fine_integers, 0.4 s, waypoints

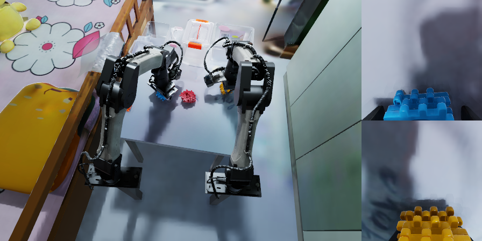R 437 -218 24, 0 0 -100, 98 19 0, 49. L 390 77 13, -1 -1 -100, -63 -78 1, 82. Camera -167 -38 828, 46 3 -89, 6 -100 0
43676,-21760,2430,-19966,-24226,-23,4886,39008,7717,1348,29554,-10407,-116,8188

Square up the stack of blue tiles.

43679,-21761,2446,-19979,-24211,-25,3776,39097,7740,1447,29735,-10013,-19,8226
